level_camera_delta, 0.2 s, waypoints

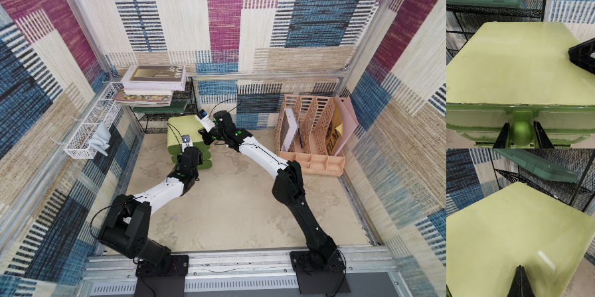R -120 641 637, -74 41 53, 58 0 81, 0. L -170 683 560, -19 34 92, 98 1 20, 23. Camera 880, -1 77 64, 100 2 0

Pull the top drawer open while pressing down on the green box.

R503530498494500493501 L503503483495502500495
